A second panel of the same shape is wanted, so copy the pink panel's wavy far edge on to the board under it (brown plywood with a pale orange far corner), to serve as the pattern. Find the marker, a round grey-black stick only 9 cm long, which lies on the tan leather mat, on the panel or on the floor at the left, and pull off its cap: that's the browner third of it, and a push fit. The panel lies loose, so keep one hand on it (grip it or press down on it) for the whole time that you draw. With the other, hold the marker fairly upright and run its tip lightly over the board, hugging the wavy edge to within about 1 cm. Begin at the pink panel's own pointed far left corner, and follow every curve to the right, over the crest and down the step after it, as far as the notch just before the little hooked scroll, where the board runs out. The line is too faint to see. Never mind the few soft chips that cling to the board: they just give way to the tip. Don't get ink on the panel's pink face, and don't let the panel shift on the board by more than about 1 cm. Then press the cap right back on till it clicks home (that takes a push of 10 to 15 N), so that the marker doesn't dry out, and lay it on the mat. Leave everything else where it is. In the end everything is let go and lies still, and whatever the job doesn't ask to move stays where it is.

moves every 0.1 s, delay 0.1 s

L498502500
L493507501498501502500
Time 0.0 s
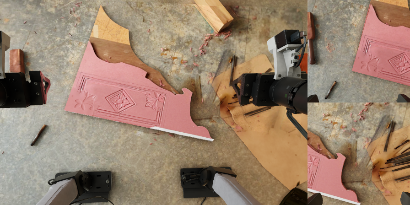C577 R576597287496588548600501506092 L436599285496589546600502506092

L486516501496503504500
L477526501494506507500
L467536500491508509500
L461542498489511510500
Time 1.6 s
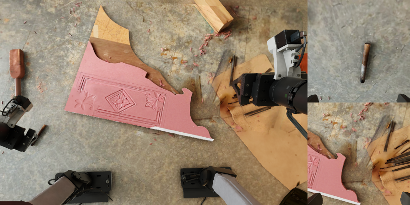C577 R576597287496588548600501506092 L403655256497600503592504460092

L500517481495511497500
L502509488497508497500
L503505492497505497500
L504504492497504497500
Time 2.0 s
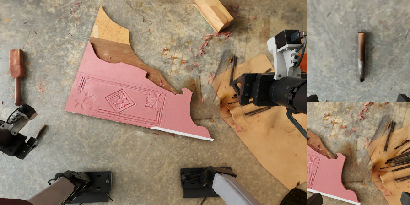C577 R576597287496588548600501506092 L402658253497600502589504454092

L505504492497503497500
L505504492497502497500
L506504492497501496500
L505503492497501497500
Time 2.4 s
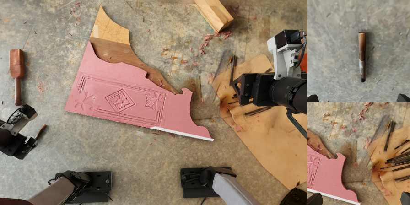C577 R576597287496588548600501506092 L402659253497600502588503452092

L505502493497501497500
L505501494498500497500
L505501496498500498500
L504500497
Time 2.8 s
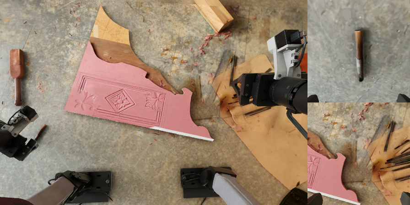C577 R576597287496588548600501506092 L402659252498600500587502451092

L503500498
L502500499
hold
hold
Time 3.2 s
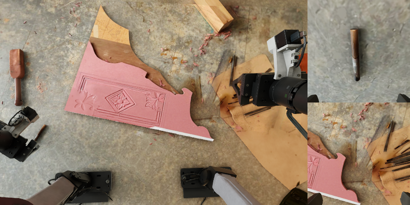C577 R576597287496588548600501506092 L403659251500600500587500451092

hold
L496508500500499500460
L493516499500498500460
L492523500500497500478
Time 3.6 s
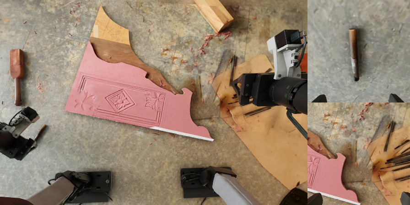C577 R576597287496588548600501506092 L404661250502600498588497452053

L489524503502497502500
L487517506504498504500
L487514507504498505500
L487512508504498505500
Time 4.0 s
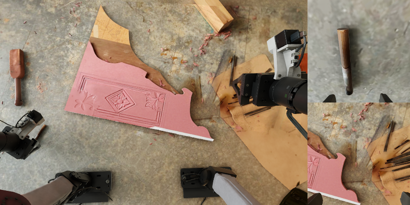C577 R576597287496588548600501506092 L404668249504600496588495453052

L489511507504498504500
L490510507503498504500
L490508506503498504500
L491508506503498504500
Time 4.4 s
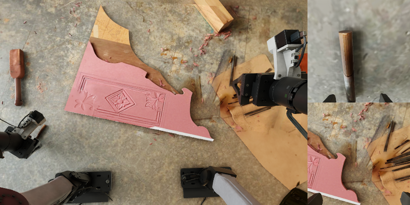C577 R576597287496588548600501506092 L403671249503600497588496453052

L491509506503499504500
L491509506503499503500
L491507506503498503500
L491505506503498503500
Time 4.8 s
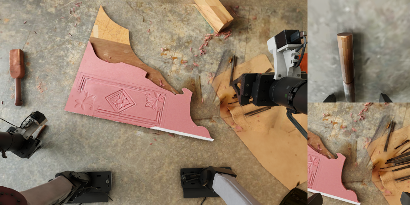C577 R576597287496588548600501506092 L403673249503600497588496453052

L491505506503498503500
L491505506503498503500
L491505506503498503500
L491506506503498503500
L491505506503498503500
L491505506503498503500
L491505506503498503500
L491505506503498503500
L491505506503498503500
L491505506503498503500
L491505506503498503500
L491505506503498503500
L492502505503498503500
L492498505503498503500
L492499505503498503500
L492501505503498503500
L492501505503498503460
L492501505503498503460
L493501505503498503468
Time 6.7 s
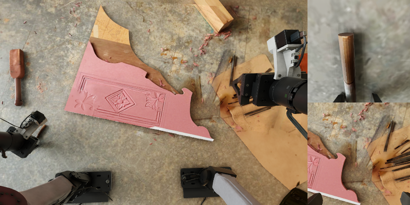C577 R576597287496588548600501506092 L403673249502600497588497453013

L493501504503498503488
L493501504503499503491
L493501504503499503491
L495501503502499502491
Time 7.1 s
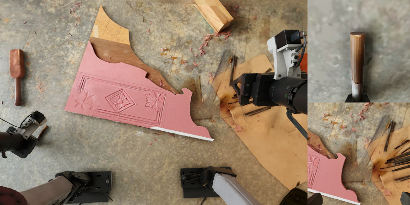C577 R576597287496588548600501506092 L403673249502600498589497454011

L496501503
L496501503
L496501503
L496501503
L497501503
L497501503
L497500503
L497501503
L498501503
L498501503
L498500503
L498501503
L498501502
L498500502
L498501502
L498501502
L498500502
L499500502
L499501502
L499501502
L499500502
R496502500502496498460 L498494505
R492504500505493497460 L498488508
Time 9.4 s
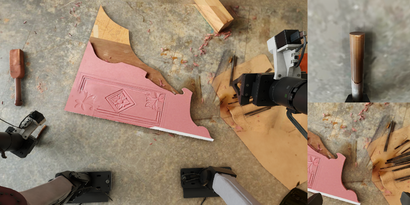C577 R576598287496588548600501507074 L402673250501600498589498454011

R485507500510487494473 L498475513
R480503500515482491493 L497463520
R478500502519479489500 L502454522500502498491
R478498506521477488500 L512451520499504495491
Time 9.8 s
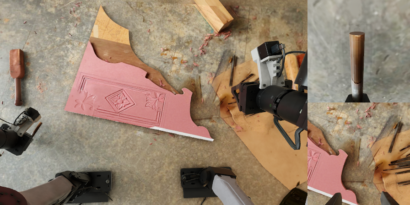C577 R570604284493585552598496520047 L398667255497600501589503455011

R479499509521477488500 L523453516497505492491
R479499511522477488500 L530455513496505491491
R478498511522477489500 L538457513496505490491
R477496511522476489500 L541458512496504489491
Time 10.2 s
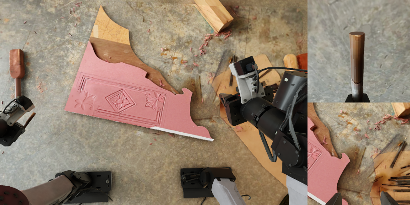C577 R564609284488578562590482540047 L400655262499600500586501449011

R476495510523476489500 L545461510496504489491
R475495510523476489500 L548463509496503489491
R474496509523476489500 L551466507496503489491
R474494509523476489500 L553468507497503490491
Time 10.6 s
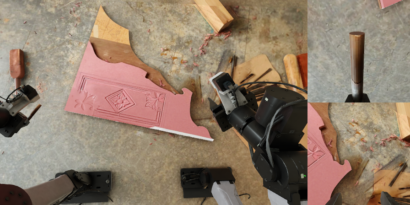C577 R557613283479569570577467555047 L410648268505600498583495445011

R474494509523476489500 L553469505497503490491
R474493509523476490500 L554470505498503491491
R473493508523475490500 L554471504498503491491
R472492507523475490500 L554472503499503492491
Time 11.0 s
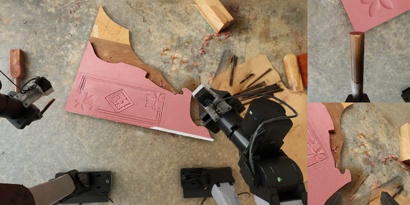C577 R550618284469560574560452564047 L423644273511599495579488440011

R471492507524475490500 L554473501499502492491
R471492506524475490500 L554474500499502492491
R471493506524475490500 L554475500499502492491
R471492505524475490500 L554476500499502492491
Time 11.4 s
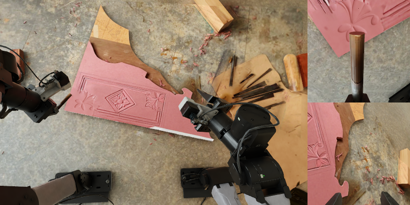C577 R542622284457552573539438568047 L437642276515599493575484436011

R471491504524475490500 L554478499499502491491
R471491504524475491500 L553479498499502491491
R471492504524475491500 L553481497499502491491
R470495504523475491500 L553481497498502492491
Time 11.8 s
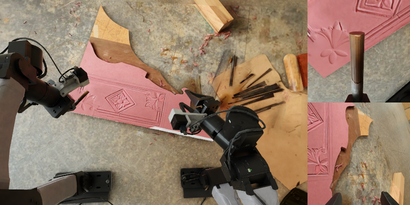C577 R535624284444544570518424562047 L451641279520598492571480433011

R470496503523475490500 L553483498498502492491
R470497503523475490500 L552484500499502492491
R470496503523474491500 L552488500498502491491
R470496503523474491500 L552490502498502491491
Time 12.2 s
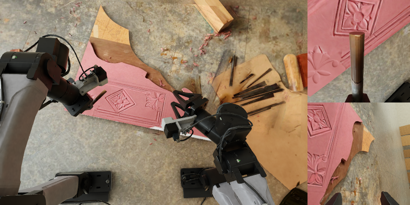C577 R527628284433541562497415552047 L465639279524597490567476430011

R470496503523474491500 L552492504498502491491
R472496502523476492500 L549492505499502492491
R478494501519481494500 L539491504499501493491
R481493501517483495500 L534490503499501493491
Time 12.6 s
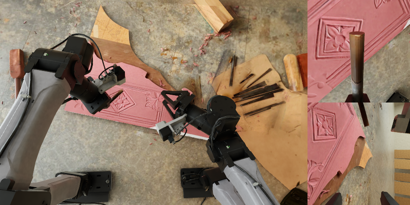C577 R520631285424538552480409537047 L477641281528595488563472428011

R483493500515485496500 L531490502499501493491
R484494501513486497500 L531491501499502494491
R485492502512488497500 L529491500499502494491
R487490502512489498500 L525490500499502494491
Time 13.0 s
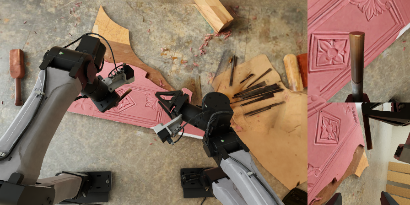C577 R517633285420538546472408527047 L483642282530595487562470427011

R488488503511490499500 L522489500500501495491
R488486505511491499500 L521489500500501495491
R488485506510491500500 L522489500500502495491
R488484506510491500500 L522490500499502495491
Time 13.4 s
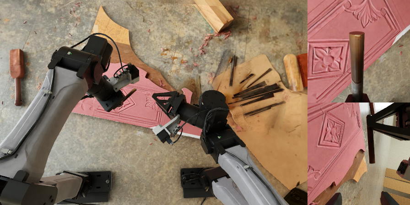C577 R515635285418538542468408521047 L487642282531594487561470427011

R489483506510492500500 L520490500499502495491
R491483505509494501500 L517490499499502495491
R492483504507495501500 L514489498499501496491
R493484504506496502500 L513488498500501496491
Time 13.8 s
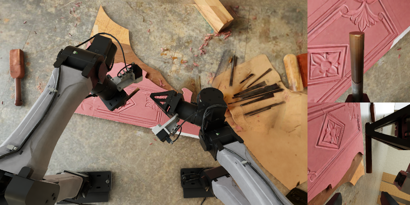C577 R514635285417538540466407516047 L488642283532594486561469427011

R494484504506497502500 L513488498500502496491
R494485504505497502500 L513488498500502496491
R495487504504497501500 L510490497499501497491
R497491503503498501500 L505495495
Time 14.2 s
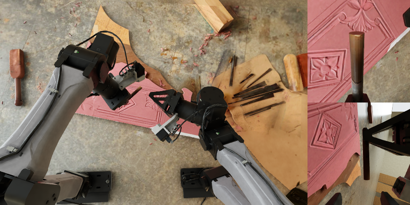C577 R513631286415535540467406512047 L492640284534593488559469425011

R498497501 L501498494497500500491
L499500495
R500502499 L499500497
R501503499
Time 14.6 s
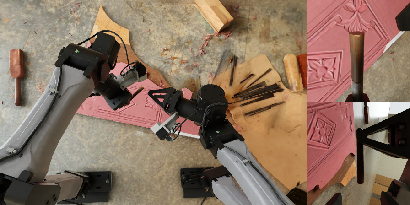C577 R512630286415534539467406509047 L492639283535593486559467426011

R501502499
R501502499
R501502499
R501502499
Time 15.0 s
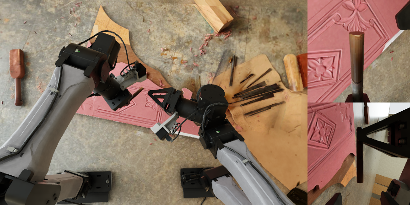C577 R512630286415534539467406509047 L492639283535593486559467426011

R501502499
R501502499
R493505505
R487507510
R483508513
R487503516
R489495517502504501500
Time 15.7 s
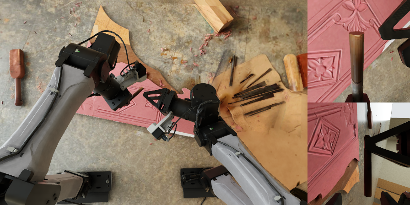C577 R507635286414536535465407511047 L492639283535593486559467426010

R491492518503505501500
R491492516502505501500
R492494515502505501500
R494494514501504501500
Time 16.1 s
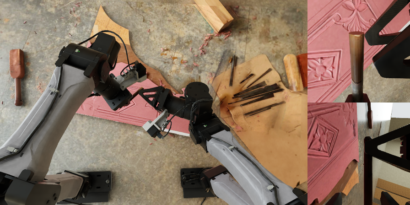C577 R504635288414536536465407510047 L492639283535593486559467426010

R494495515501504501500
R493495515501504501500
R495494513501504502500
R497493511501504502500
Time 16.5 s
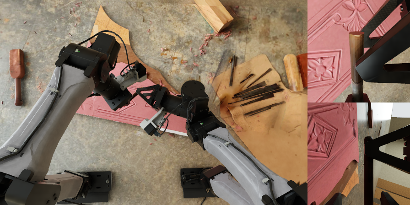C577 R502636289414536536465407510047 L492639283535593486559467426010

R499492510501504501500
R499493509501504501500
R499494509501503501500
R500494509501503501500
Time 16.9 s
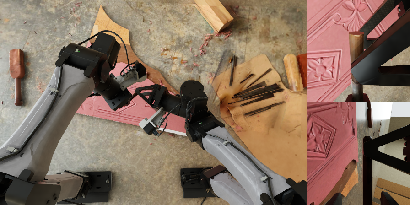C577 R502636290414535537466407510047 L492639283535593486559467426010

R500494508501503501500
R500496505
R500498503
hold
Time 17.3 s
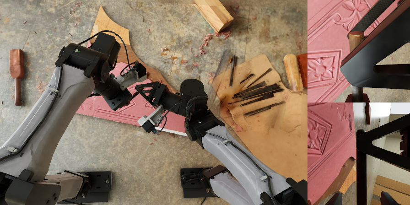C577 R502634292415534540467406510047 L492639283535593486559467426010

hold
hold
R500501499500499500460
R500501499500499500460
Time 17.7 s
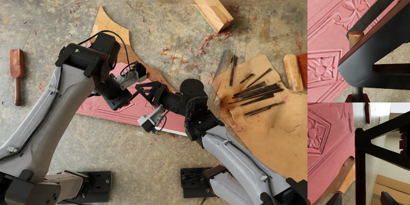C577 R502634292415534540467406510027 L492639283535593486559467426010

R500500499500499500474
R500500499500499500490
R500500499500499500490
R500500499500499500490
